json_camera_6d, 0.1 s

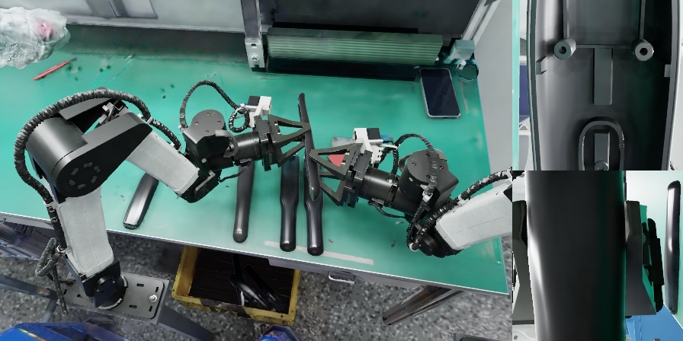R 110 -9 660, -89 -32 32, 11 52 84, 68. L 91 -69 690, 97 -24 5, -8 -51 -85, 37. Camera 717, -9 -50 -86
{"right": {"position": [0.110, -0.009, 0.660], "rotation": [0.438, -0.789, 0.431, 0.113, 0.524, 0.844], "gripper": 0.068}, "left": {"position": [0.091, -0.069, 0.690], "rotation": [-0.228, -0.824, 0.518, -0.082, -0.514, -0.854], "gripper": 0.037}}

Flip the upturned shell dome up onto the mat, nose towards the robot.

{"right": {"position": [0.108, -0.010, 0.658], "rotation": [0.436, -0.793, 0.426, 0.102, 0.514, 0.852], "gripper": 0.069}, "left": {"position": [0.091, -0.069, 0.690], "rotation": [-0.228, -0.824, 0.518, -0.082, -0.514, -0.854], "gripper": 0.000}}
